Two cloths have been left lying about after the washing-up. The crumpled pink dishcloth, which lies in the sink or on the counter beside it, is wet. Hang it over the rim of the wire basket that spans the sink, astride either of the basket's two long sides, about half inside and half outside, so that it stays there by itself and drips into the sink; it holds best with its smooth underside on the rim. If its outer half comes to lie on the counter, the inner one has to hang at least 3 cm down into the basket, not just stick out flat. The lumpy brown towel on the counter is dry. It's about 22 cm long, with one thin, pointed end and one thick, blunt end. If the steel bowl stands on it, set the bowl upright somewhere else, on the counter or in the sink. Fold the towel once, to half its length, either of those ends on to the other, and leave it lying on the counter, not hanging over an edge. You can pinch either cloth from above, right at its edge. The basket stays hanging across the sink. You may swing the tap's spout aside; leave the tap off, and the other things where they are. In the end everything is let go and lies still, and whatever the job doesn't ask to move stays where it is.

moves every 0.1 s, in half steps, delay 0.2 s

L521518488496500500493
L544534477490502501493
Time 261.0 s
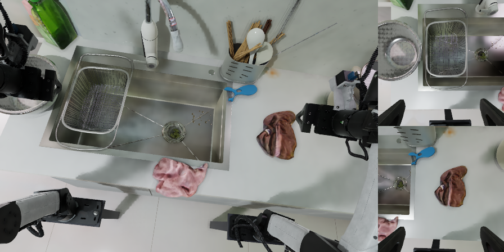C567 R592629315505589546600499491094 L417630331505589545599499490094

L559546468488502503500
L561540464490498503492
L554538462492492505492
L553538464492490505495
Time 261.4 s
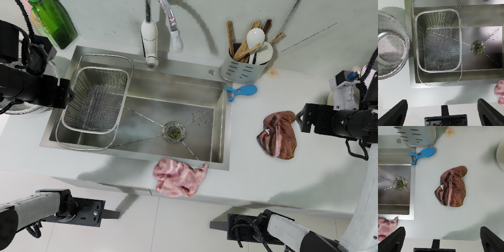C567 R592629315505589546600499491094 L425637327508592537599498485086

L553540466492490505492
L551542467492490505492
L549540469492490505500
L549540467492490505492
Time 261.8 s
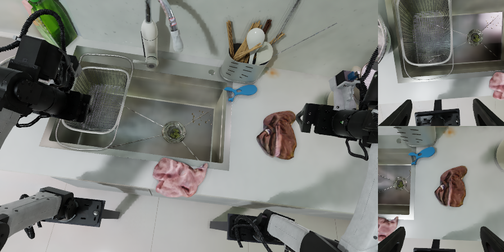C567 R592629315505589546600499491094 L436645321506595530599499483074

L551542469492488503492
L551544469490490503500
L551548469488490505492
L553550470488490505492
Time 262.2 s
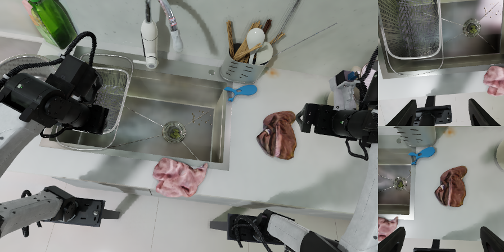C567 R592629315505589546600499491094 L446652315505597523598499482065

L555556470487490507500
L555556470487490507492
L555554470487490507492
L555554470488492505500
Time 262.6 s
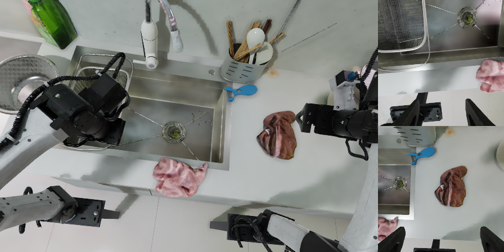C567 R592629315505589546600499491094 L457660309504599516598499482056

L555554468486492505492
L557556466484494506492
L559556464484494504500
L558560460482494504494
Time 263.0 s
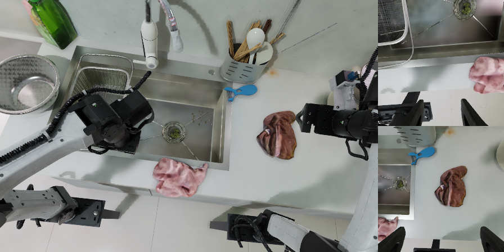C567 R592629315505589546600499491094 L466668305501599510598501483045

L556562460482494502494
L550562461484494502500
L533546468486496501500
L523542473490496501500
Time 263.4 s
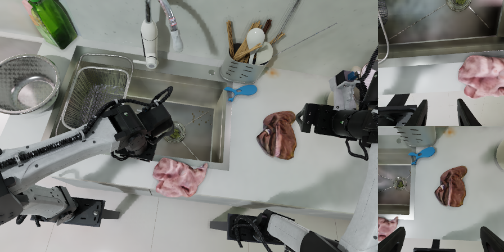C567 R592629315505589546600499491094 L476677301500600505599501483037

L516540480492496503500
L512546479492498505500
L508542479492498505500
L506536481494498503500
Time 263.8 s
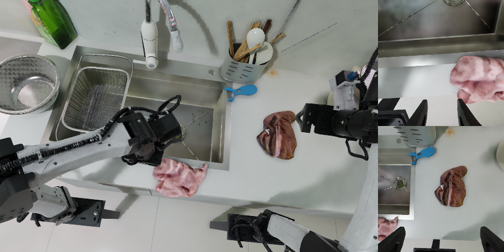C567 R592629315505589546600499491094 L481683298500600502599500484037

L504528481494498503500
L502526482494500505500
L502528482494500505500
L500528482492500505500
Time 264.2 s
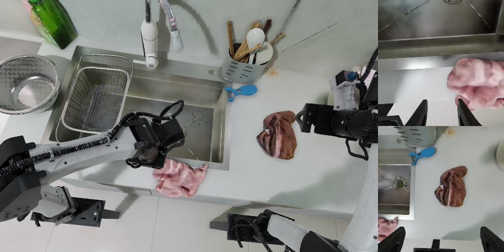C567 R592629315505589546600499491094 L483687298501600502599499485037

L498528482493500507500
L494520482493500507500
L492516483493500507500
L490512483493500507500
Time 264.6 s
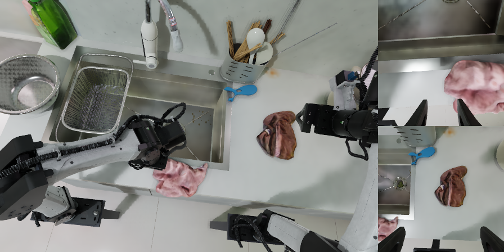C567 R592629315505589546600499491094 L484689297501600502599499485037

L490510483493500507500
L488510483493500507500
L488510483493500507500
L488510485495500507500
L489508487495500507500
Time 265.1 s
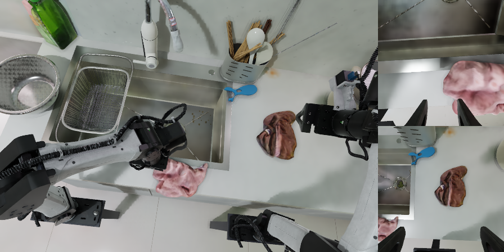C567 R592629315505589546600499491094 L485690297501600502599499485037

L491504491
L491500495
L491500495
L494498497
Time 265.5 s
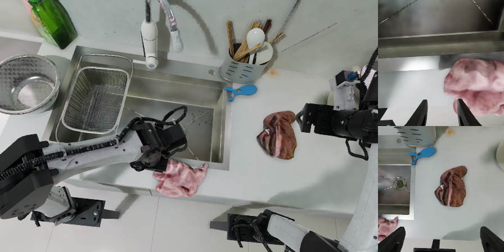C567 R592629315505589546600499491094 L485691296500600500599500485037

L496498498
hold
hold
hold
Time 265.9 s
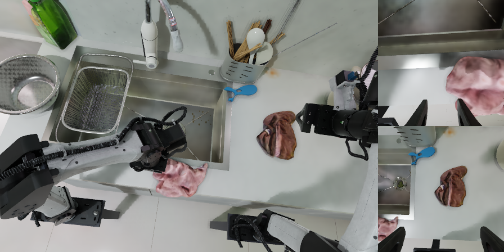C567 R592629315505589546600499491094 L483692295498600499599501485037

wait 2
L504504500
L506510499
L508512497
L510516497
L512518499
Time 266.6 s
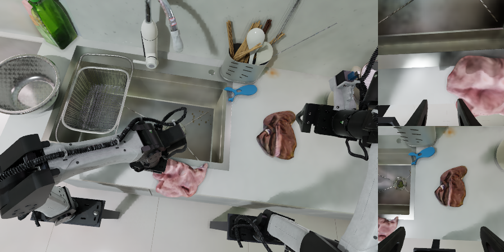C567 R592629315505589546600499491094 L483692295497600499599502484037

L512518501
L512522503503500494500
L514522503503502494500
L516520502503502494500
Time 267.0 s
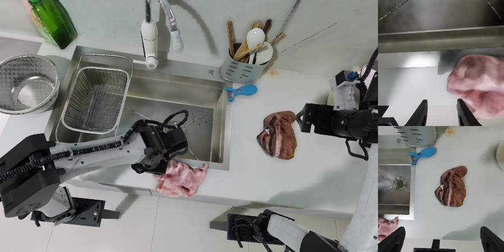C567 R592629315505589546600499491094 L483694294496600498599504484037

L519520504503500494500
L517522504503500494500
L513522505503500494500
L513522505503500494500
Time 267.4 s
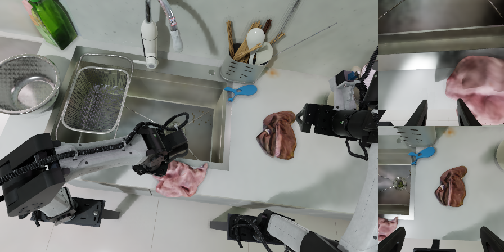C567 R592629315505589546600499491094 L484696293496600498599504484037

L513522507503500494500
L515520507503500494500
L513522507503500494500
L513522507503500494500
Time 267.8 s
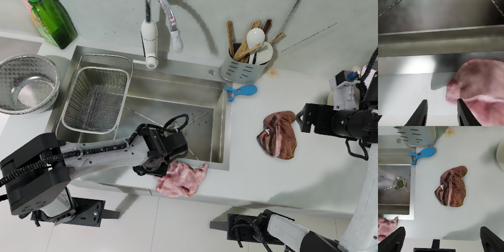C567 R592629315505589546600499491094 L484699293496600498599504484037

L513520507503500494500
L511522505503500494500
L511528505503500494500
L500500500500500500500
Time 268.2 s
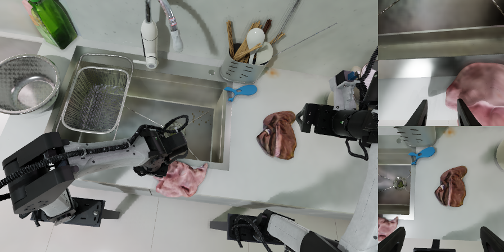C567 R592629315505589546600499491094 L484700293496600498599504484037

L500500500
L502498502
hold
L502500502500500498463
L502500502500500498463
